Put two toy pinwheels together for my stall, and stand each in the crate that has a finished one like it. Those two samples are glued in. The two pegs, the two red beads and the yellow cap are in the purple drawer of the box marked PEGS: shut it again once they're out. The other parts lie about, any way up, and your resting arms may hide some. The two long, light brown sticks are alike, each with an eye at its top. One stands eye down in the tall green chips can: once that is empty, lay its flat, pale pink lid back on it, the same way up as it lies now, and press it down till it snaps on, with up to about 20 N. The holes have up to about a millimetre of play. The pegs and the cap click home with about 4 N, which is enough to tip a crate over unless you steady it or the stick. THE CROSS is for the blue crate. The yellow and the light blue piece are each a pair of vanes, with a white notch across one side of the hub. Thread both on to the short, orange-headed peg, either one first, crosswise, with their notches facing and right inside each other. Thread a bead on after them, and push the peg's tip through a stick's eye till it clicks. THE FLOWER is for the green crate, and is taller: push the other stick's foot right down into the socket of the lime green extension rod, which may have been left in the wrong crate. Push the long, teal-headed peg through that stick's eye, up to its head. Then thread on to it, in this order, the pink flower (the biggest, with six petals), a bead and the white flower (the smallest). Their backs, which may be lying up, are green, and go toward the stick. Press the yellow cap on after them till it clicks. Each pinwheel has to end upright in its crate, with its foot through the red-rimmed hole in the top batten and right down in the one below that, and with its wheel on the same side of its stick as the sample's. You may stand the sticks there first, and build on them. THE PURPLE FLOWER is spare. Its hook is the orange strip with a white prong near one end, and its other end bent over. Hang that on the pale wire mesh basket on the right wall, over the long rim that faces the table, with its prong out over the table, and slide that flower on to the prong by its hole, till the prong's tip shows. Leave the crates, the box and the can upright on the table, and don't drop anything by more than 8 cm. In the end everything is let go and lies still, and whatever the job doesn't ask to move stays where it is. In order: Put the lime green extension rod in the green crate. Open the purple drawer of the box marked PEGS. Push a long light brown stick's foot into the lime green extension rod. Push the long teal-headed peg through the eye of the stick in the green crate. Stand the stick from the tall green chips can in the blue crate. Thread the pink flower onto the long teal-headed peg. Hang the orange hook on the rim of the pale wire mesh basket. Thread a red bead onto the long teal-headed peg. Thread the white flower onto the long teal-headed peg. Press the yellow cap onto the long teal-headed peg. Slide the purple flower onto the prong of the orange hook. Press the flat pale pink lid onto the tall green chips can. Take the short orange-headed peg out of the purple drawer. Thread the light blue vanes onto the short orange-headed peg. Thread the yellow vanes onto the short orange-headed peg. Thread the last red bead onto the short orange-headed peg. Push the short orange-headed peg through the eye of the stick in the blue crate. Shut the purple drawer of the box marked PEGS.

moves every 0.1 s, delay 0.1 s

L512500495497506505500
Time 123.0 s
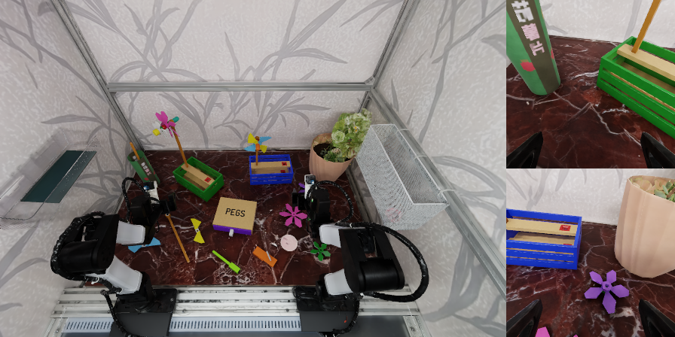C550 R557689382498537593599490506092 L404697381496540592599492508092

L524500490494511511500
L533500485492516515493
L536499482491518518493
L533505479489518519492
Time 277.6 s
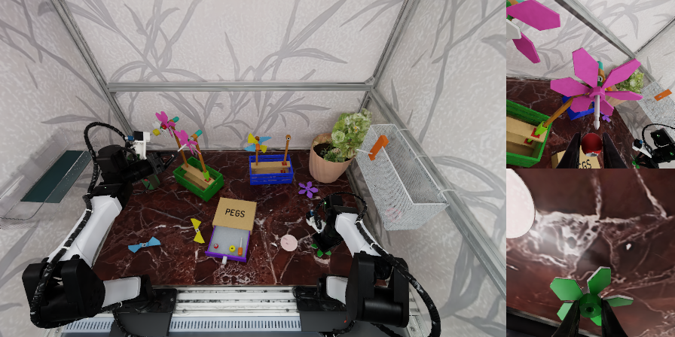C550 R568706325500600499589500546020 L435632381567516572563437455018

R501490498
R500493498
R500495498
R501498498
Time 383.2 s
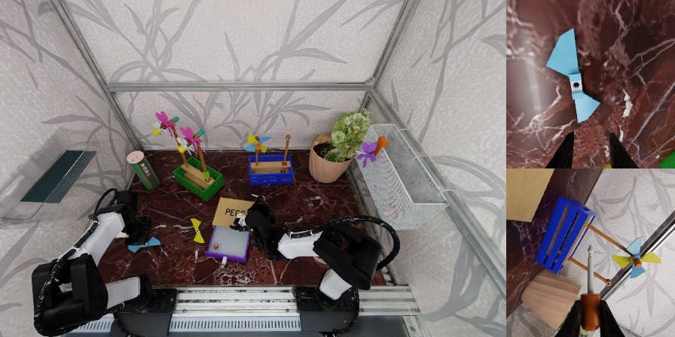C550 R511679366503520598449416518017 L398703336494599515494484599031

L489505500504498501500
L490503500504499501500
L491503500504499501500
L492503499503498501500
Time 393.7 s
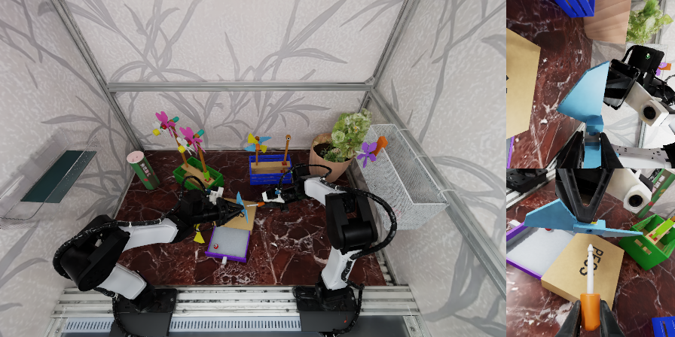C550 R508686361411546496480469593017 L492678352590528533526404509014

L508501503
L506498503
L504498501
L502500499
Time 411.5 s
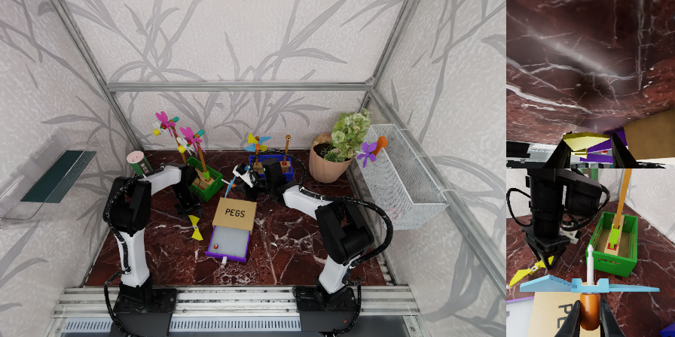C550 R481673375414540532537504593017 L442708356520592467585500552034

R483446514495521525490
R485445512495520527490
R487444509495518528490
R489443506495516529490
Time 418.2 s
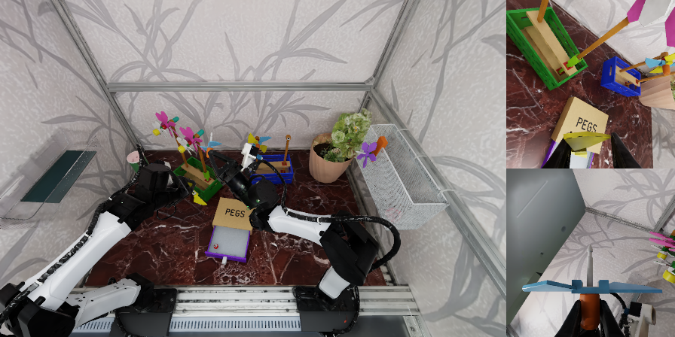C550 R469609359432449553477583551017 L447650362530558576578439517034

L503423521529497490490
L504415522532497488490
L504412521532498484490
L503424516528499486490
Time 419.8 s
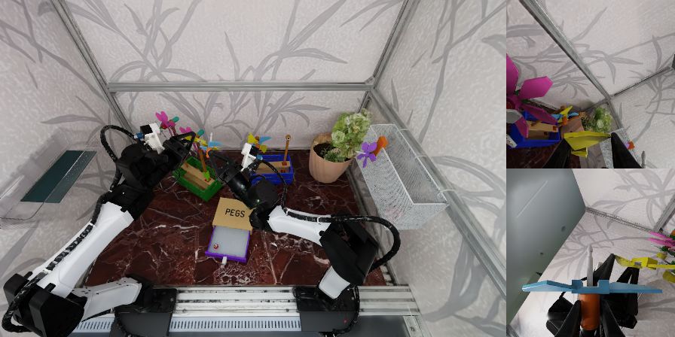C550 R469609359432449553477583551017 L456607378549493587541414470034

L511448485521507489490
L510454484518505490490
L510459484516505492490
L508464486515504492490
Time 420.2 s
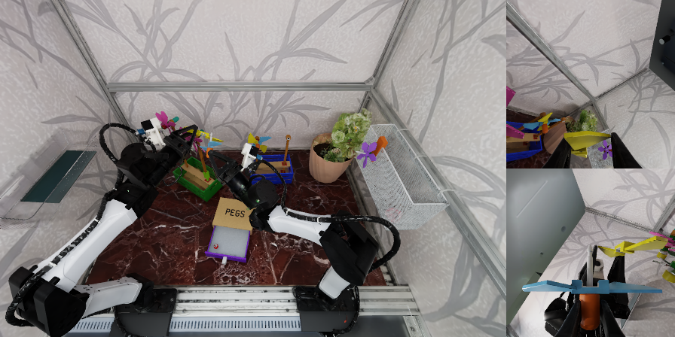C550 R469609359432449553477583551017 L460602377553482583534415460034

L506467487514503493490
L506468487513503492490
L504470487512502493490
L500471489511501493490
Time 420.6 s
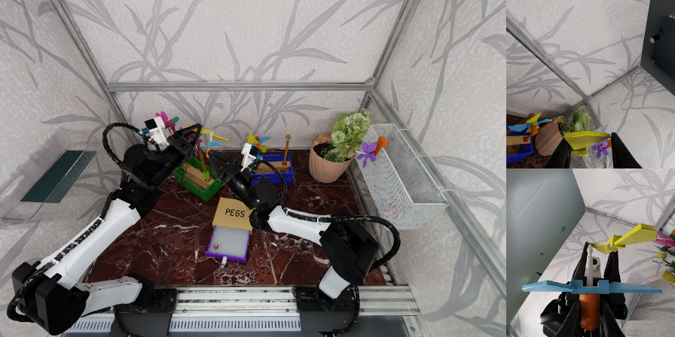C550 R469609359432449553477583551017 L463600376555478581530415456034

L497473490511500494490
L496474490510500494490
L496475490510500495490
L496475490509500495490
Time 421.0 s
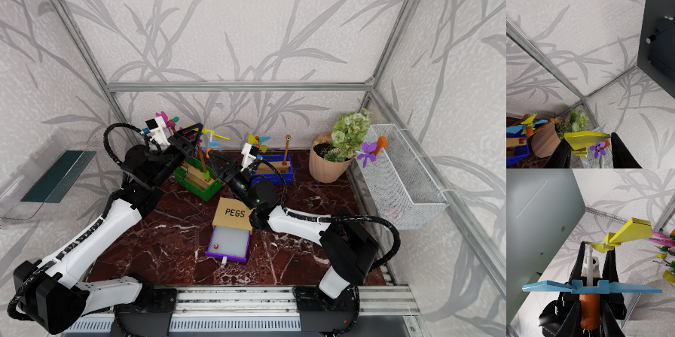C550 R469609359432449553477583551017 L463599375555476580529416455034

L496477491508500496490
L497481492507500496490
L497484493506500497490
L497488494504501498490
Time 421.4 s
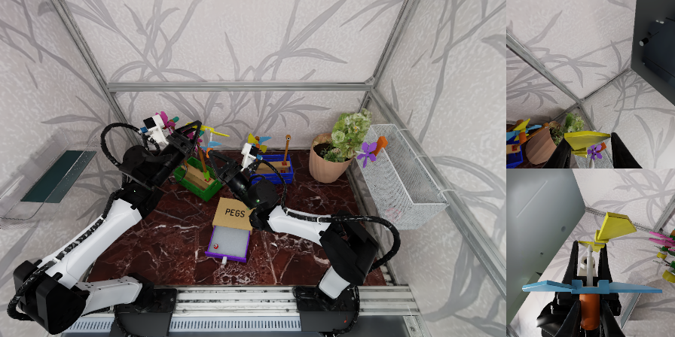C550 R469609359432449553477583551017 L463595374554470579527418450034

L498492496
L499496498
L500499499
hold
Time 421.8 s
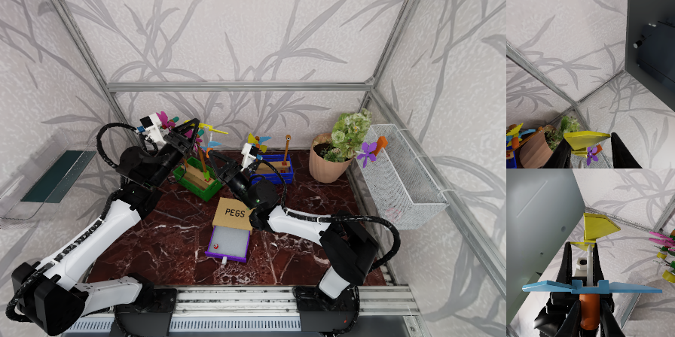C550 R469609359432449553477583551017 L462593373554467578526418448034

hold
L505502500501500500490
L509504499502499499490
L510505500502499498490
L510509502502498498490
L506511506501497499490
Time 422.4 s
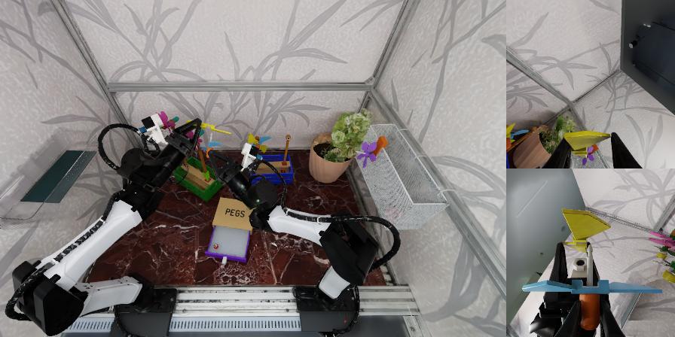C550 R469609359432449553477583551017 L465591371554463576522419445034

L503514506500497500490
L502515504499497502490
L501516501498498502490
L501513501498498502490
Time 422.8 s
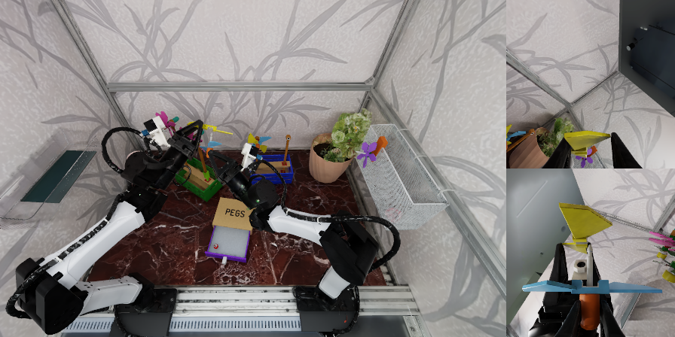C550 R469609359432449553477583551017 L466594371553463576522419445034

L500509501
L499506501
L500506502
L500507502
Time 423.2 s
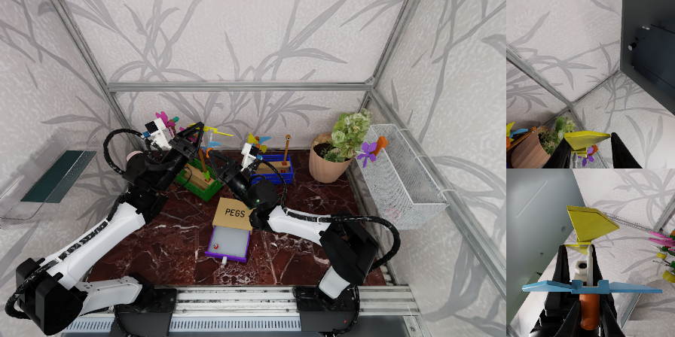C550 R469609359432449553477583551017 L466594371553463577522419446034

L500507502
L500506502
L500504501
hold
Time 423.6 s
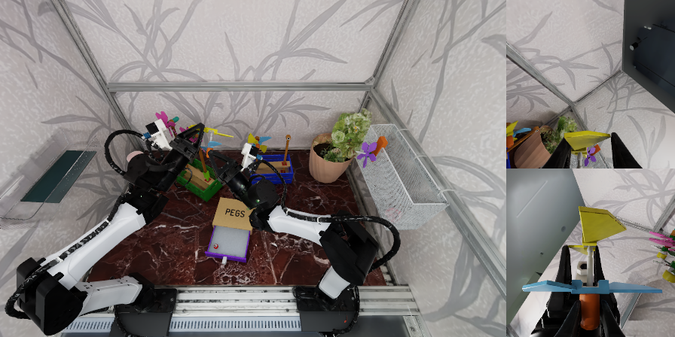C550 R469609359432449553477583551017 L466595371552464577524419446034

hold
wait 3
L500501498
L500502497
L500503496
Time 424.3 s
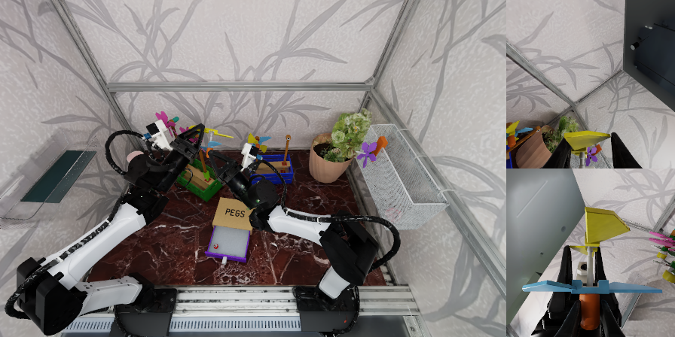C550 R469609359432449553477583551017 L466597371552465578524419447034

L500502496500501500490
L500502496
L500503496
L500505495
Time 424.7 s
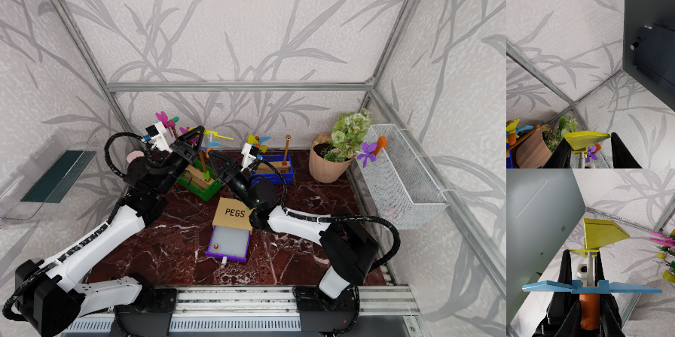C550 R469609359432449553477583551017 L466597370553465577524419447034

L500506494
L500505495
L500505495
L500505495
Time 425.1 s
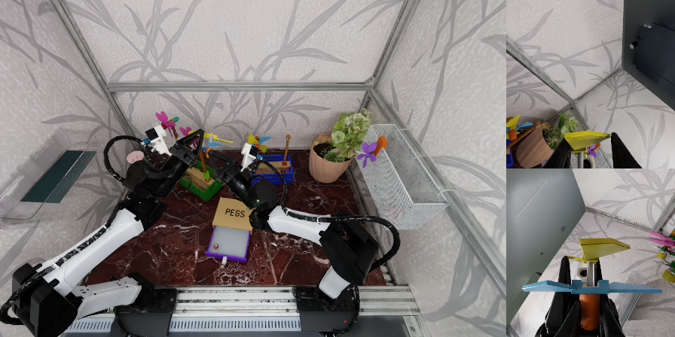C550 R469609359432449553477583551017 L466598368553465577524419446034

L500504495
L500503497
L500502500
L500502501
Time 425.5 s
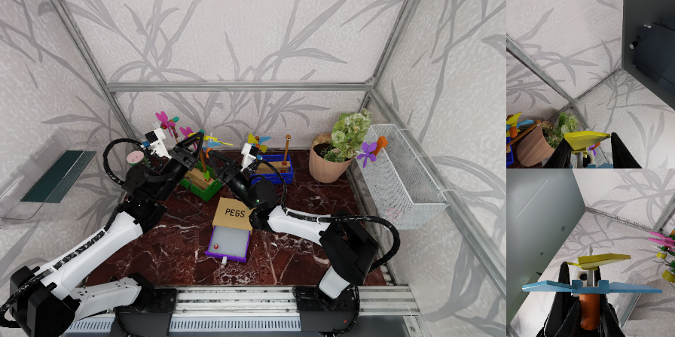C550 R469609359432449553477583551017 L466599366553464577524419446034

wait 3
L500501500500499499490
L500501500500497499490
L499501499500496498490
L499501500501496498490
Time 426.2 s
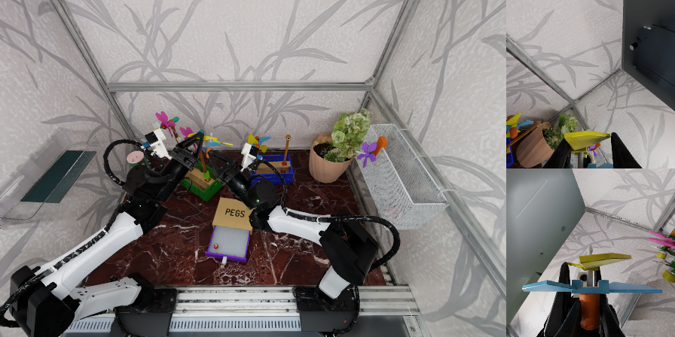C550 R469609359432449553477583551017 L466599366551464578524419447034

L498501500501496497490
L498501500501495497490
L498502497501496498490
L498504494500497499490
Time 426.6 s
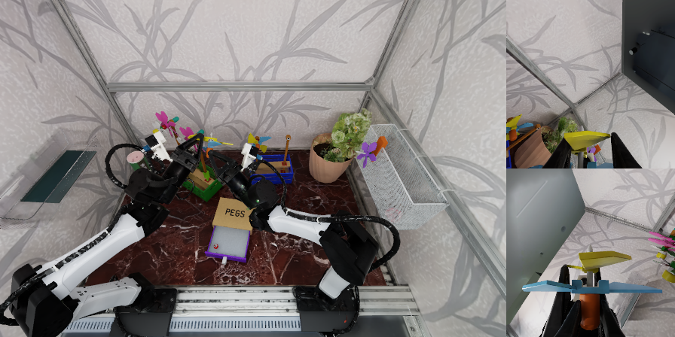C550 R469609359432449553477583551017 L465600365547462579524419447034

L498505493
L498505492
L498504494
L499504494
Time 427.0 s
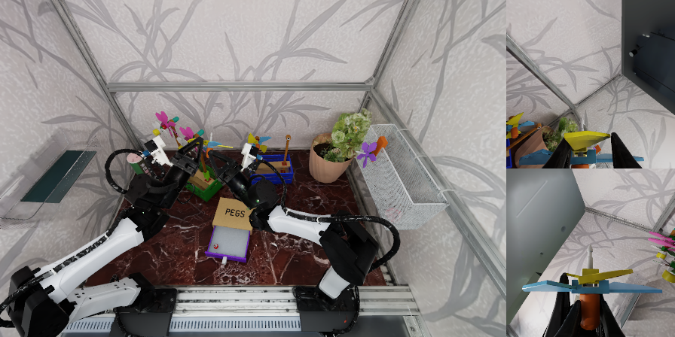C550 R469609359432449553477583551017 L465601363547462580524419447034

L499504494
L499503494
L499502497
hold
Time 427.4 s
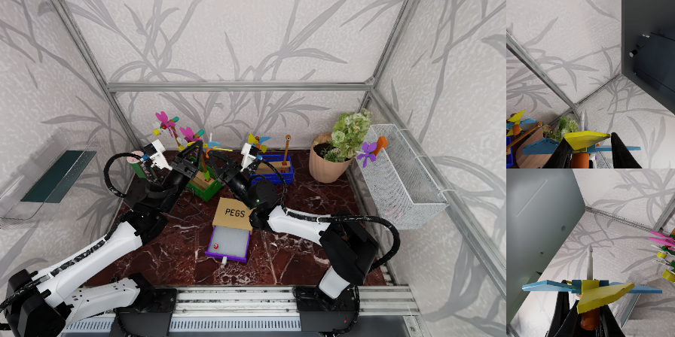C550 R469609359431449552477583551017 L465602361546461580524419447034

hold
hold
L500501500500500500514
L500501500500500500514
L500501500500500500513
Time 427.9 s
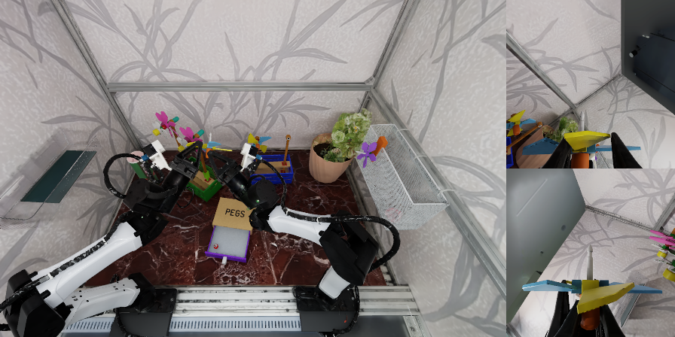C550 R469609359431449552477583551017 L465602361546462580524419447046

hold
hold
hold
L489501492
L477502484
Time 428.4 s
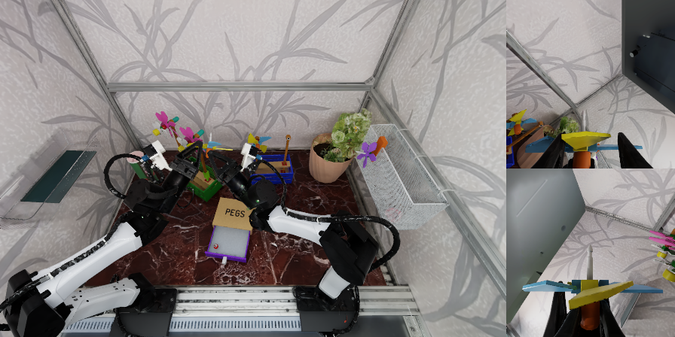C550 R469609359432449552477583551017 L464603360546462580524419447047

L473514478495501502500
L475524479489502504500
L486531487486503505500
L498546495480503507500
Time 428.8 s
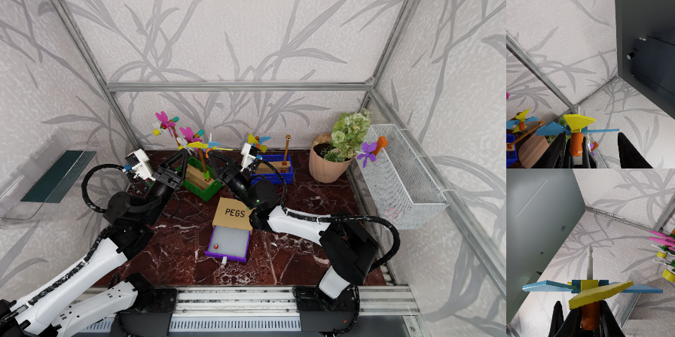C550 R469609359432449552477583551017 L454603351545461580524418447047

L506558499476503509500
L508555501477503509500
L507557499477502510500
L504556495477500510500
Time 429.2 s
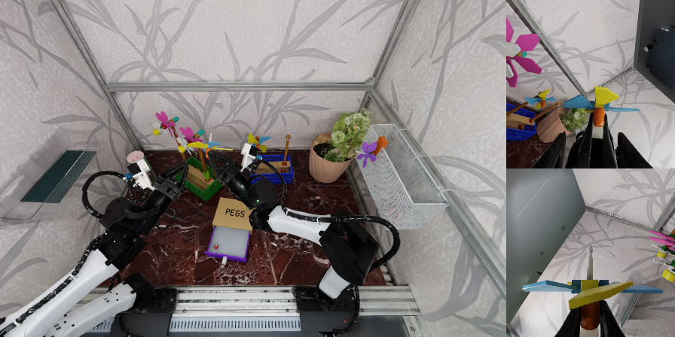C550 R469609359432449552477583551017 L455615349550479584529413461047

L503550493480500509500
L501552492479499510500
L500555493478498511500
L500551493480498510500
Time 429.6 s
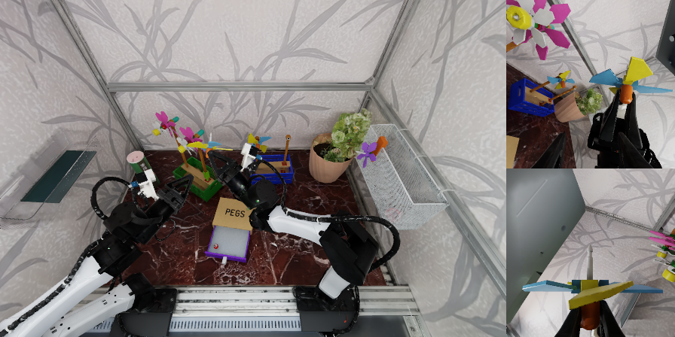C550 R469609359432449552477583551017 L456626345552496585535410474047

L500555492479498511500
L499557490478498511500
L499551490480498510500
L499551488480497510500
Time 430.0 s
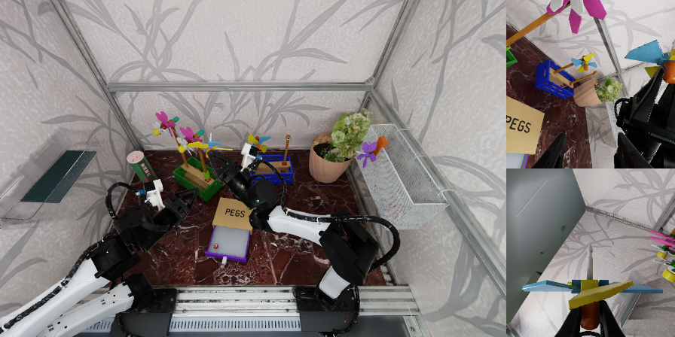C550 R469609359432449552477583551017 L458639342553516583544411489047

L499552487479497510500
L499548489481496509500
L500551489479495510495
L502553488478494510495
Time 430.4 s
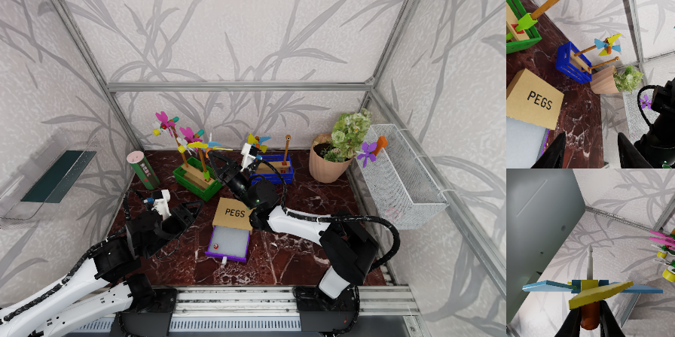C550 R469609359432449552477583551017 L460651337552533579551414503045

L502547488480495509500
L502545488480493509500
L503543487480492509500
L503536489483492508500
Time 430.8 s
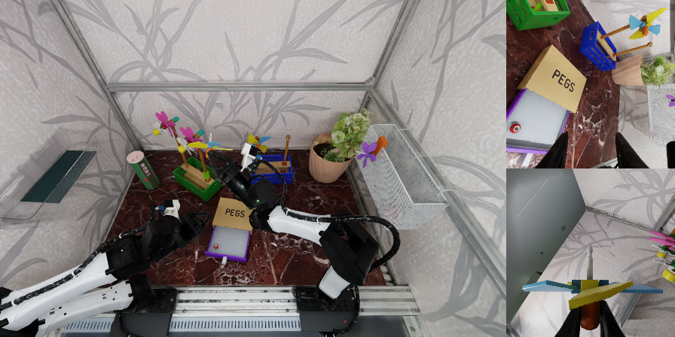C550 R469609359432449552477583551017 L464665333547553571559421520043

L501534491483492510500
L500531493482491511500
L500529494481491512500
L499531493479492514500
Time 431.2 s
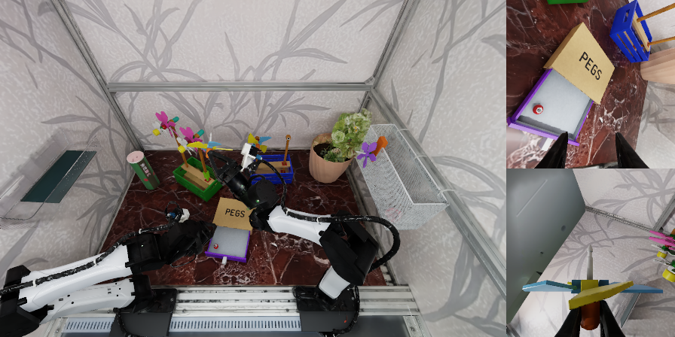C550 R469609359432449552477583551017 L466677330536570561566434536043

L497531494477494514494
L495529494476495514494
L493527496474495513500
L491527496473494513500
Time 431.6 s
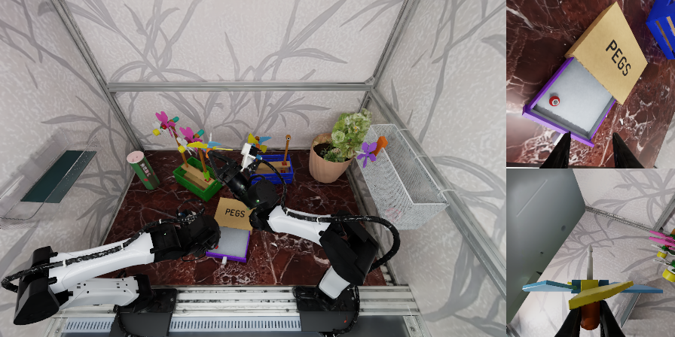C550 R469609359432449552477583551017 L468686330524585546573453550037

L491528496472494512500
L491530494472495511500
L490522492478496508500
L490519491483497506500
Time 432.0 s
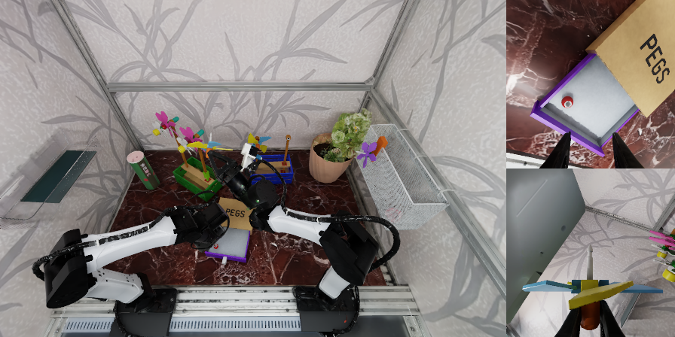C550 R469609359432449552477583551017 L468694331514596526573472562037

L491516491487498505500
L492516494489497505500
L491517495490497505500
L492514496491497505500
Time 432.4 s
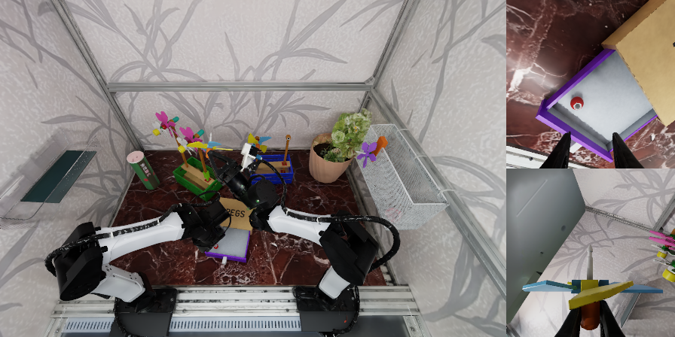C550 R469609359432449552477583551017 L467698330513598517573479565037

L492513497492497504500
L492514497492497505500
L492513498492497504500
L491513497492497504500
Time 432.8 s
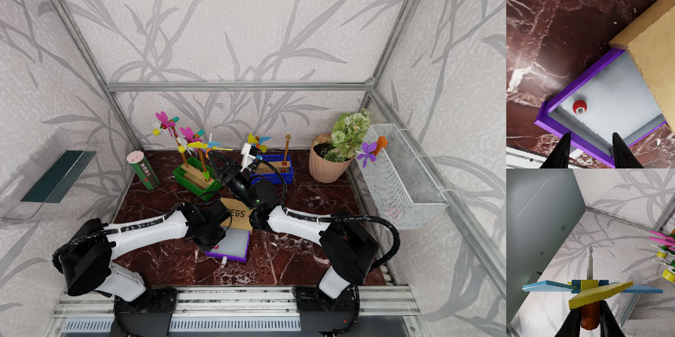C550 R469609359432449552477583551017 L467701330512598513573482566037

L492509497494498504500
L492507497495498504500
L491506496495498505500
L491506496495498505500
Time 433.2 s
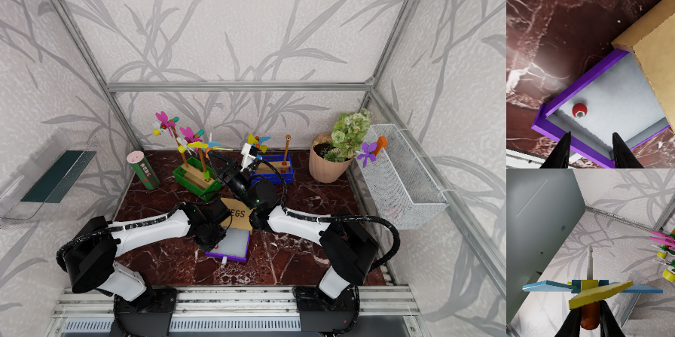C550 R469609359432449552477583551017 L468702330512599512572483567037

L490506496495498505500
L491505496496498505500
L492503497496498504500
L494501498497499503500
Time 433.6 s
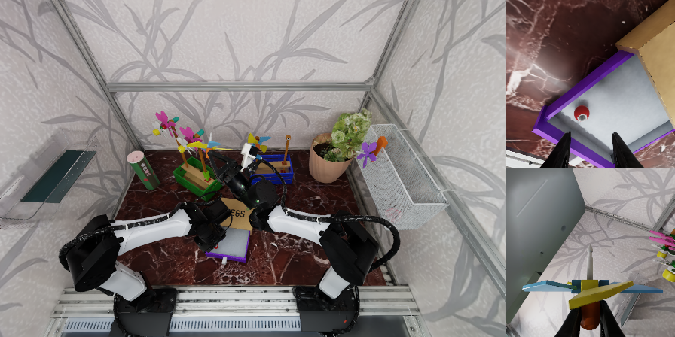C550 R469609359432449552477583551017 L467704330510599510572486568037

L496500499
L498499499
hold
hold
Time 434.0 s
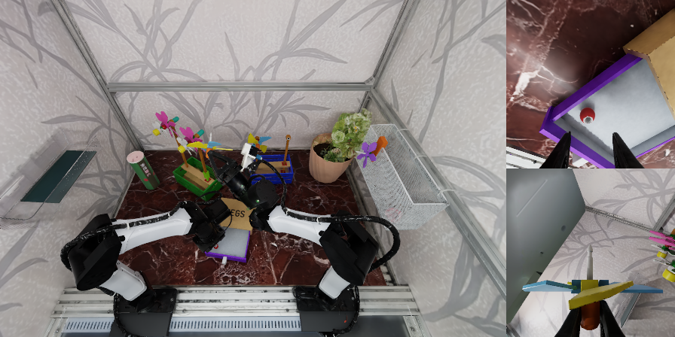C550 R469609359432449552477583551017 L465704329508599508572488569037

hold
hold
L501505501499500501492
L501510501498500503492
L500515501497499504495
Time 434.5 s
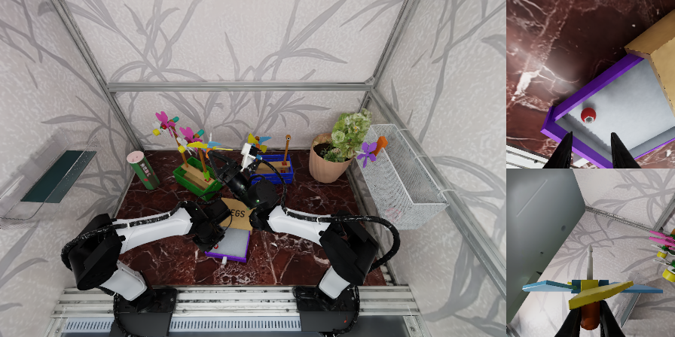C550 R469609359432449552477583551017 L466705329507600507572490569030

L500515501496499505500
L500510501498500503500
L501508502499500502500
L500507501499499502500
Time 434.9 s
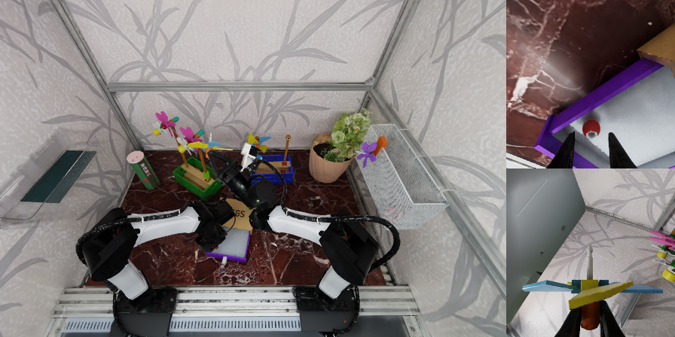C550 R469609359432449552477583551017 L465709329502600503572496569029

L500508501
L500509501499499502500
L500509501499499502500
L501509502
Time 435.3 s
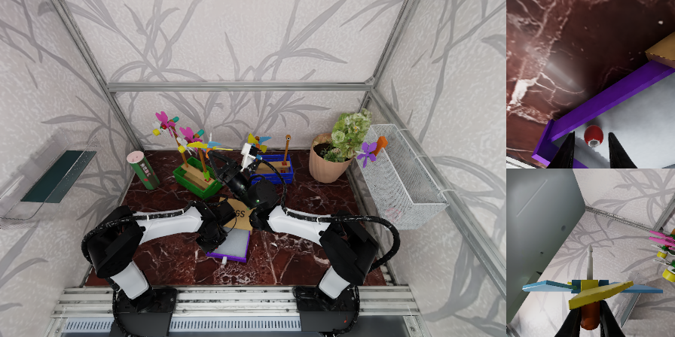C550 R469609359432449552477583551017 L465711329500600501572500569029

L501506502
L501503502
L501502502
L500502501
